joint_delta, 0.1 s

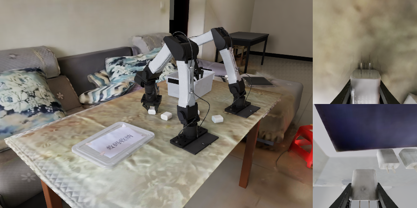R joints 1 115 91 -90 3 -6, 280 -232 94, -41 -6 -91, 13 -99 1, 41. L joints -5 97 51 -33 15 54, 305 159 16, 17 -28 -95, -87 -50 -1, 41. Camera -533 988 553, 64 -66 -39, -71 -70 0

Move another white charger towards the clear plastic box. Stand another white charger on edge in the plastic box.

R500499488510499498489 L500500500499500500524
